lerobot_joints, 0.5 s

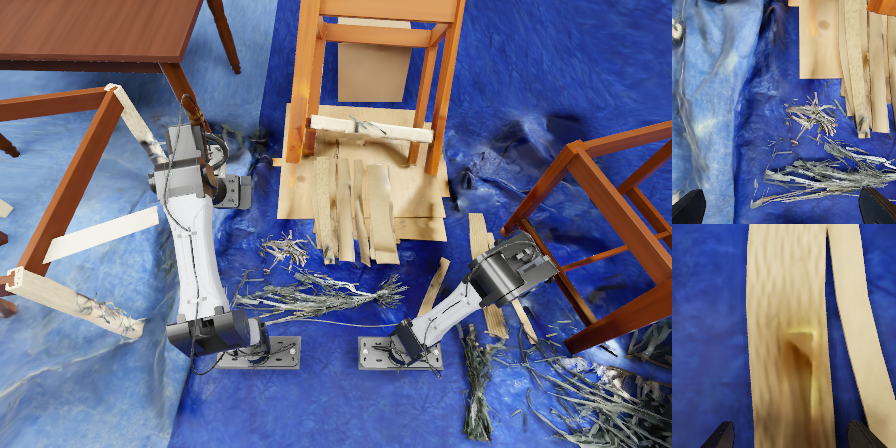R joints -62 119 55 -12 -24 -56, 232 -472 32, 47 -1 -88, -6 -100 -2, 69. L joints 13 77 98 -83 5 11, 276 228 398, 47 1 -88, 1 -100 0, 92. Camera -180 -21 1079, 49 1 -87, 1 -100 0
{"right_j1.pos": -62.0, "right_j2.pos": 118.9, "right_j3.pos": 55.4, "right_j4.pos": -12.1, "right_j5.pos": -24.1, "right_j6.pos": -55.6, "right_grip.pos": 75, "left_j1.pos": 13.1, "left_j2.pos": 77.0, "left_j3.pos": 97.9, "left_j4.pos": -83.5, "left_j5.pos": 5.3, "left_j6.pos": 11.0, "left_grip.pos": 100}

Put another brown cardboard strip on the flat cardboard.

{"right_j1.pos": -62.4, "right_j2.pos": 119.2, "right_j3.pos": 55.0, "right_j4.pos": -10.7, "right_j5.pos": -27.3, "right_j6.pos": -57.6, "right_grip.pos": 75, "left_j1.pos": 13.1, "left_j2.pos": 77.0, "left_j3.pos": 97.9, "left_j4.pos": -83.5, "left_j5.pos": 5.3, "left_j6.pos": 11.0, "left_grip.pos": 100}
